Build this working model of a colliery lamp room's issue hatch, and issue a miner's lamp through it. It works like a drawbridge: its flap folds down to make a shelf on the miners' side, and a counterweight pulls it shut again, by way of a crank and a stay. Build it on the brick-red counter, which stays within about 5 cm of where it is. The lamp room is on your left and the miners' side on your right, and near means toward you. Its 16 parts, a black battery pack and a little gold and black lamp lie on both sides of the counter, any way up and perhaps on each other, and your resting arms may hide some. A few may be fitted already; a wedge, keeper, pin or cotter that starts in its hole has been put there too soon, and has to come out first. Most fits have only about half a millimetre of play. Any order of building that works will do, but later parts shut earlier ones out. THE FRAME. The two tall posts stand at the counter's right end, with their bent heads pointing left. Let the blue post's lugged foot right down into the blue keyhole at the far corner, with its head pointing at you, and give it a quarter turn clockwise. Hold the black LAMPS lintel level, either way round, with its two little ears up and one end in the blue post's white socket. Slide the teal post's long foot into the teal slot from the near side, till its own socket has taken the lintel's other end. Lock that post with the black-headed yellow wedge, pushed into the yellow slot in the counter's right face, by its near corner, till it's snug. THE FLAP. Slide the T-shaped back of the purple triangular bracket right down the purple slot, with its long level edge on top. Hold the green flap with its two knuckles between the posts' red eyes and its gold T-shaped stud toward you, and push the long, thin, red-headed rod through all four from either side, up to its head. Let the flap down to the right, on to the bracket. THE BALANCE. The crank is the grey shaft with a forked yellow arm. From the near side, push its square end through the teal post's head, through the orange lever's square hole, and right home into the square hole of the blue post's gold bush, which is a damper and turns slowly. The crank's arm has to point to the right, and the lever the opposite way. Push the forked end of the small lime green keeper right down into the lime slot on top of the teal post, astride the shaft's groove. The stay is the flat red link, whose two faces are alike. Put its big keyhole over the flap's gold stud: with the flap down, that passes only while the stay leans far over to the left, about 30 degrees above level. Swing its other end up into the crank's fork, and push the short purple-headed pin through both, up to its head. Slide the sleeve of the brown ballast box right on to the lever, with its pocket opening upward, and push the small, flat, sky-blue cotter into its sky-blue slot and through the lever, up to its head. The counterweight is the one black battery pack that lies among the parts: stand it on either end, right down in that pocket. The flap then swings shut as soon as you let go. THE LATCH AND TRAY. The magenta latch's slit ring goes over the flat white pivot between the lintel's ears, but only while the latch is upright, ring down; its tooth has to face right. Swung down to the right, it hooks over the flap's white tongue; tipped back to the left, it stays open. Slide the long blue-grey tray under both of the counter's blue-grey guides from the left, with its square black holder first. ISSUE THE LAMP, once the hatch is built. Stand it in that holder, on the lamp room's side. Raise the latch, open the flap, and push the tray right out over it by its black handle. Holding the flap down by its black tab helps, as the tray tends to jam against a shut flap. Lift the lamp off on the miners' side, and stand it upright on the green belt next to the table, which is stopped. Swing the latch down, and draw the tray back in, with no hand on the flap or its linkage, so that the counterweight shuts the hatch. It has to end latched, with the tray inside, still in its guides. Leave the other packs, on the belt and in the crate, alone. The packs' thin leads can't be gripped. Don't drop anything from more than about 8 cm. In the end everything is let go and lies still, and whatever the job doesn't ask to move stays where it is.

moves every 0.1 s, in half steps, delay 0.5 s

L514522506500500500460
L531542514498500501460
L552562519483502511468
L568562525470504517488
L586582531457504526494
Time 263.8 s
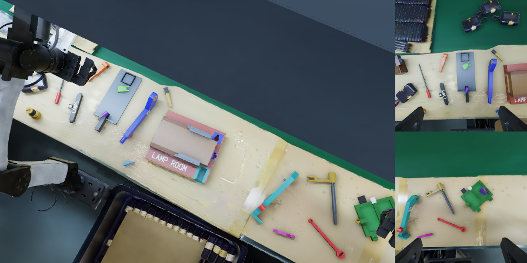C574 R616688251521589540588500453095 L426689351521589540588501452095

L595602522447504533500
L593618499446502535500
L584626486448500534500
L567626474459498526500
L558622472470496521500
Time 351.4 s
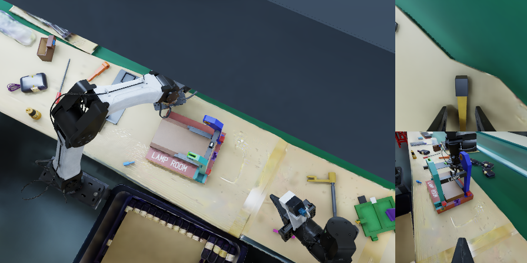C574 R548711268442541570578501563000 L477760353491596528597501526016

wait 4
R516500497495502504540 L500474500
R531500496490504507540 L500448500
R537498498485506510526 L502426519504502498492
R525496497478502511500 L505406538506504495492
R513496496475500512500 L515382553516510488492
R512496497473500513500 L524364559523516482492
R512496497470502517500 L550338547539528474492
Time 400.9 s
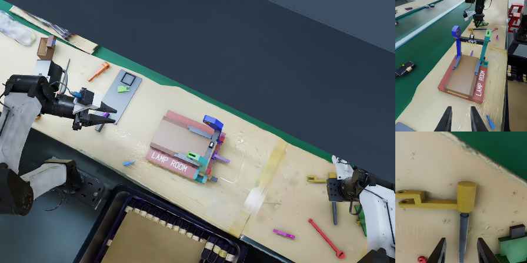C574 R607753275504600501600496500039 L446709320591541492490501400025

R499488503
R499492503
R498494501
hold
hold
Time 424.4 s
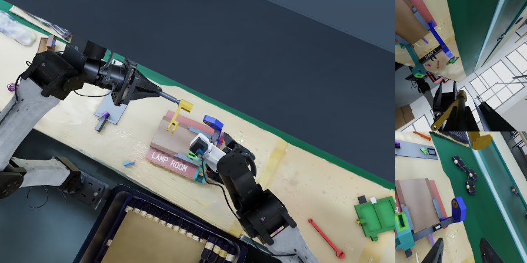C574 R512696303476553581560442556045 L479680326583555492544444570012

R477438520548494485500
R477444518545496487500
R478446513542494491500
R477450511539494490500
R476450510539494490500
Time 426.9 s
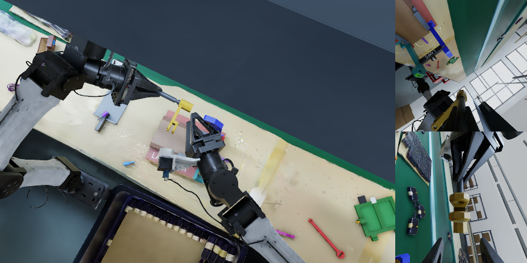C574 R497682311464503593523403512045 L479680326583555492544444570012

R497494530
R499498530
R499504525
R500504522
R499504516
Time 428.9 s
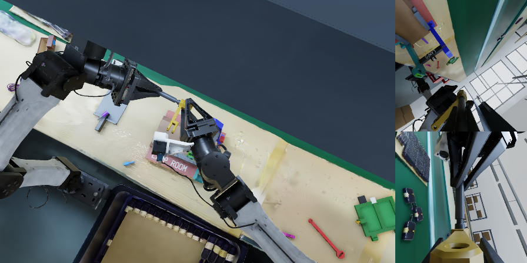C574 R494682320465503594523403512045 L479680326583555492544444570012

R500494500
R500494500
R500496500501502502478
R502496499501502502478
R503494501501502502480
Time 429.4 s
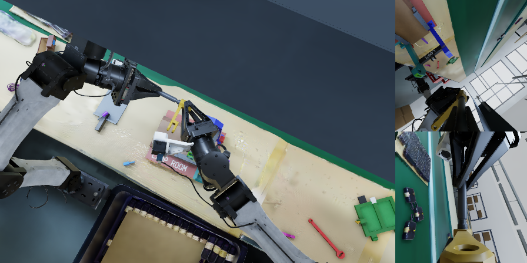C574 R493683320465503594523403512022 L479680326583554492544443570012

R503494501501502502480
R503494501501502502480
R503496501
R503496501
R503494501
R503494501
R504494500
R503496501
R503496501
R503496501
R503496501
R503496501
R503496501
R503496501
R502496499
R502496499
R502496499
R503496501
R503496501
R502496499
R499496498
R500496500
R500496500
R500496500
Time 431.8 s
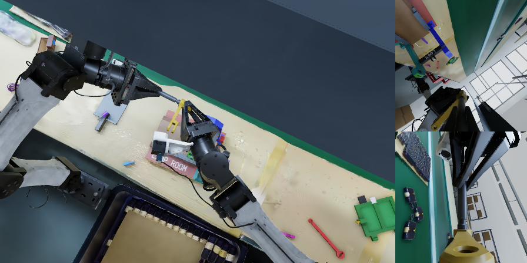C574 R493683320466504594523403512020 L479680326583554492544443570012

R499496498
hold
R500496500
L501500502500500500518
L501498502501500502518
L494494501501500502515
R494504496500494496490 L488490503
R494504496500494496490 L478484504
R494506496500496496490 L471478505
R495506498500496496490 L463470502
R496508497499496494490 L459466498
R496510497499496494490 L471474494501506497500
R497510499497496495490 L485484492501508497500
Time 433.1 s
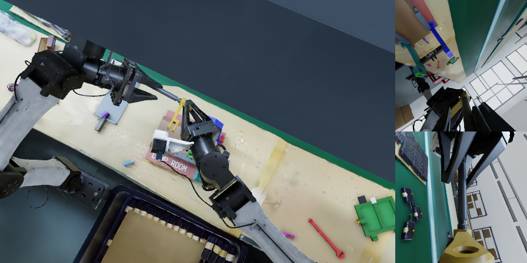C574 R494682320467502594526404511020 L478679327583556492544445571028

R497510499 L497492490501508497500
R499510498 L502492495503506496500
R500510500 L503490496503506496500
R502508499 L504490498505506496500
R502508499 L504490498505504496500
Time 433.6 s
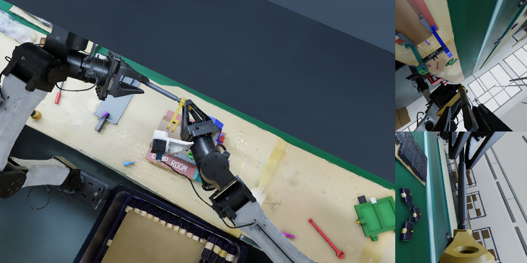C574 R494681320467501594525404510020 L471675328582556494543445572028

R501506497 L502494499
R499504498 L501494502
L501496502
L501496502
L501496502
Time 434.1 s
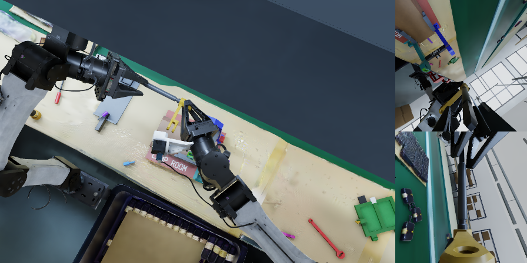C574 R494682320465503594524404511020 L471675327582556491545445570028

hold
R502514499496504511490
R503528501489506519490
R511536504487508528490
R517534507487512533490
R526532512489516537490 L484512512512506505500
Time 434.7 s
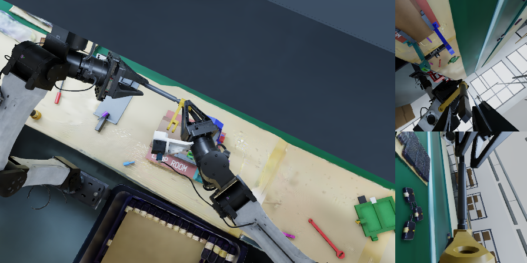C574 R494682320465503594523403512020 L471675327583555491545444570028

R531528514492518537490 L469526524523512511500
R540522514492520544490 L450548540538520519513
R550522516492524548490 L440568545546528526513
R553516508491524560490 L428588553557534530508
R548504499493524572490 L418596556565538533500
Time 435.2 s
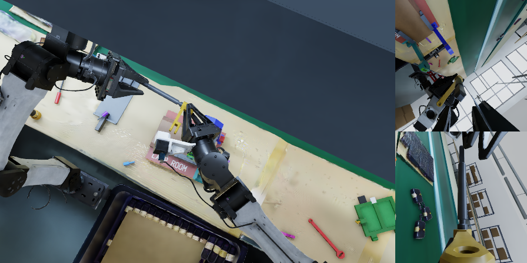C574 R495688320468507594534408519020 L471674328583555492545443569028

R536490482494520583490 L414606557569542536500
R528470471496518593490 L413614558570544539500
R523452460499516598490 L414616560572546538500
R517442454503514603490 L414618566576546537500
R513444449503510603490 L413616569577546536500
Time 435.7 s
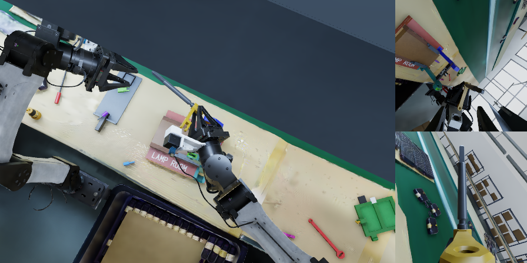C574 R502695321477508597559422520020 L460682338577564501557430543041

R515454453502510604490 L415612573582548536500
R515466453499508603490 L416610574586548534500
R514474451499508603490 L418612578586548536500
R500504436493506599490 L417616581586548536500
R486528425489504596490 L420616586588548535500
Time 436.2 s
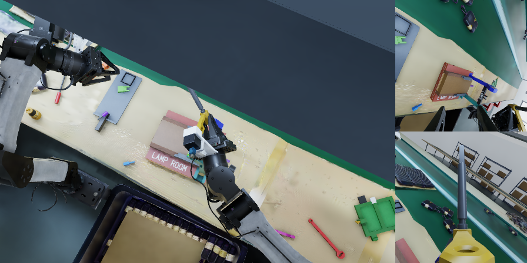C574 R506692314483503599591463517020 L443705350565575512576435502041

R478546422488502584490 L431602578578542531500
R478552428488504571490 L447588568564536527500
R489542441489506559490 L465560555553530521500
R495532449491508549490 L475544544544526517500
R500528453492508544490 L484536530532522511500
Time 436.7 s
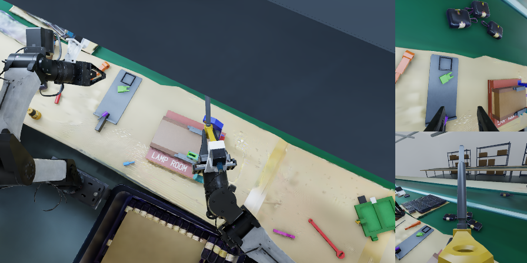C574 R506693303486499599597518514020 L426728361557576532580458458041

R501528453492508539490 L487536520524518508500
R502530450494506538490 L490536512518514505500
R502530450493506537490 L492538506513512505500
R502532445494506538490 L491538504511510504500
R503534443492508539490 L493538504511510504500
